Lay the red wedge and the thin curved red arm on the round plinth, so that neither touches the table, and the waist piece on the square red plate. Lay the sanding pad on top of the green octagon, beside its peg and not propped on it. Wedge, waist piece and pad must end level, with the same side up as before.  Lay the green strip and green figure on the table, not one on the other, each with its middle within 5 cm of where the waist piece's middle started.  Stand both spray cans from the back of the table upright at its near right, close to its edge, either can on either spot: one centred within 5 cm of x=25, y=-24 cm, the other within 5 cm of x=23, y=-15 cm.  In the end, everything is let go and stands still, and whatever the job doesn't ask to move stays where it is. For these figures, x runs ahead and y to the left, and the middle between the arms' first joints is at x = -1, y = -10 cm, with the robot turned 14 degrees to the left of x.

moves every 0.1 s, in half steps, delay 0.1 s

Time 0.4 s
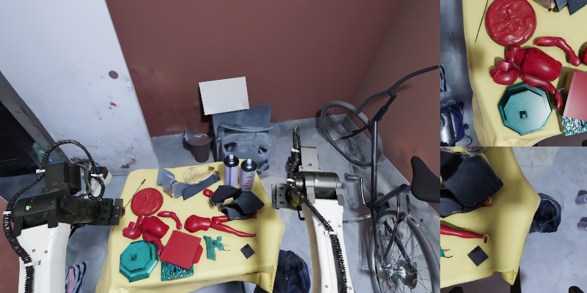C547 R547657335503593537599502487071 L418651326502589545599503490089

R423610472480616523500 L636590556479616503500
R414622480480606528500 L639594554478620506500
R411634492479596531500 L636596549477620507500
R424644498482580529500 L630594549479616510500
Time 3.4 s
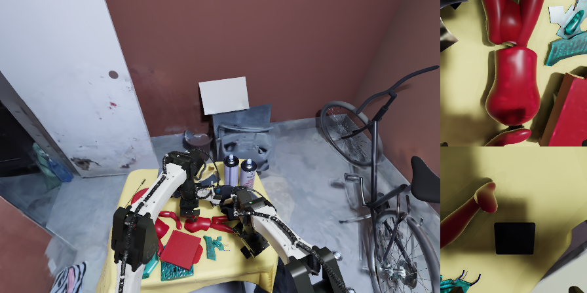C547 R522708322500600499558500418071 L473697351513599489501488401089

R484562533517502507500 L523568530518506493500
R485578532517500507500 L526598520516508494500
R488568523512500505500 L521600503509506495500
R490548519508500503500 L516586497506504498500
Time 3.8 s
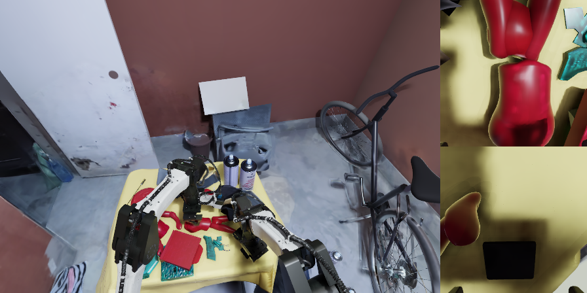C547 R523719321500600498557498418071 L475708351513599489498490401089

R490528522510500505500 L510558496504500499500
R490522519508500503500 L503544492500500500500
R492514515507500502500 L499530493
R492508512507500502500 L496522493
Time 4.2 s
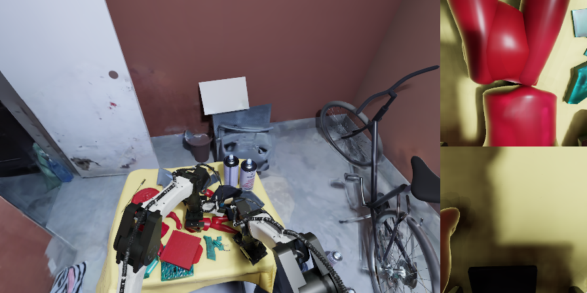C547 R523724320500600497557497418071 L476716349513599489496489401089

R493508514507500502500 L498518494
R493508514507498502500 L498516494
R493508514507498502500 L497512497
R493508514507498502500 L499510498
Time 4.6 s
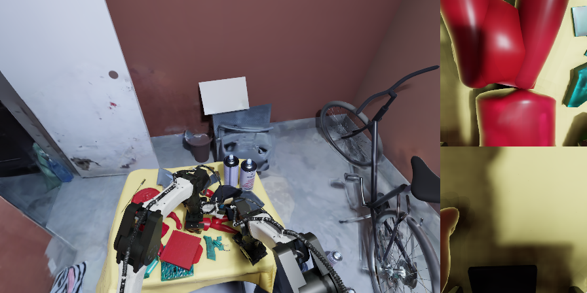C547 R523724320500600497557497418071 L476717349512599488496489401089

R495508512507498502500 L499510498500498500463
R493508514507498502500 L499510498500498500463
R493508514507498502474 L498508494498498501481
R493508514507498502474 L495508491496500501492
